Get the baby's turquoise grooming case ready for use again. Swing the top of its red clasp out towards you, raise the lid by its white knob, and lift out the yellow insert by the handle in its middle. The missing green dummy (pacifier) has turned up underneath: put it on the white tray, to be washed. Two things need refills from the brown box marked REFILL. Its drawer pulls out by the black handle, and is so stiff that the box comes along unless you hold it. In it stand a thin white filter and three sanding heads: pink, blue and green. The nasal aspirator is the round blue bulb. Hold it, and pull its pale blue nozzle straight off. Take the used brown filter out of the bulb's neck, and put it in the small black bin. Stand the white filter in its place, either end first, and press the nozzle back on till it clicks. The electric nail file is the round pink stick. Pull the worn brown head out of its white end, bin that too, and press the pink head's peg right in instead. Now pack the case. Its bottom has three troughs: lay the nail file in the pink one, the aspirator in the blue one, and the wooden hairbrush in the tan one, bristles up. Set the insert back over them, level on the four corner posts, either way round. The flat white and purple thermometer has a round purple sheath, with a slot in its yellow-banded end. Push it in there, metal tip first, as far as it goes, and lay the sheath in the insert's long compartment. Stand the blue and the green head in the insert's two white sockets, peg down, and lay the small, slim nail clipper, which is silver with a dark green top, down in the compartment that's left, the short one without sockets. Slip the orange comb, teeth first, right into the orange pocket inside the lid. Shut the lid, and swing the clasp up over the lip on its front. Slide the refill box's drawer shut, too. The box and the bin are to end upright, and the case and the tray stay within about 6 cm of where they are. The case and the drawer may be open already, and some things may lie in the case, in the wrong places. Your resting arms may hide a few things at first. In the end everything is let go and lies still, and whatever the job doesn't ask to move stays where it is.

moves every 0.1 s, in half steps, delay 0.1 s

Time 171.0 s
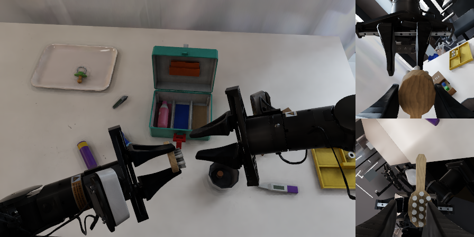C560 R507599294409541504528569433032 L499600289593504537525568431035

L505482494503508488490
L504482495504508489490
L504484495503508490490
L505484496502508489490
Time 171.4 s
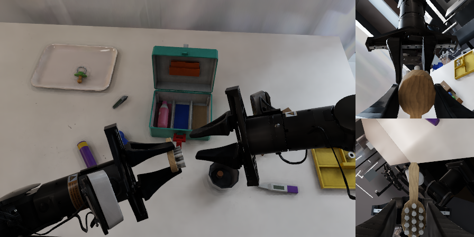C560 R507599294409541504528569433032 L499596287594496534526569433035

L506482495500508487490
L506484498500506490490
L504490499500504493490
L503494500498504494490
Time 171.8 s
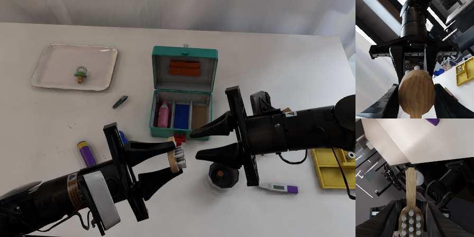C560 R507599294409541504528569433032 L500594287595492531527570434035

L503498500
L503498500
hold
hold
